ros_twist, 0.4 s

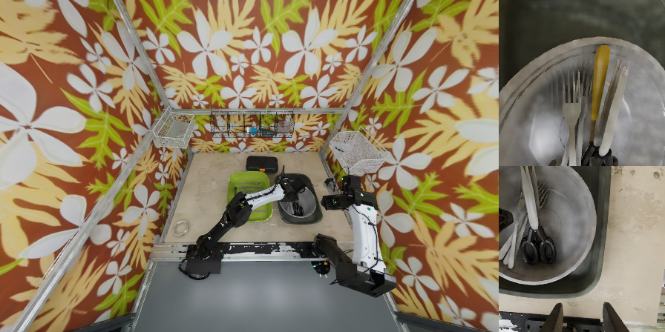R 185 -335 204, 36 3 -93, 8 -100 0, 34. L 270 -189 87, 26 -33 -91, 0 -94 35, 28. Camera -119 64 893, 63 0 -78, -1 -100 0

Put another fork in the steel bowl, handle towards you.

right_twist: {linear: {x: 0.000, y: 0.000, z: 0.000}, angular: {x: 0.00, y: 0.00, z: 0.00}}
right_gripper: {position: 0.034}
left_twist: {linear: {x: 0.001, y: 0.005, z: 0.018}, angular: {x: 0.00, y: 0.00, z: 0.00}}
left_gripper: {position: 0.027}
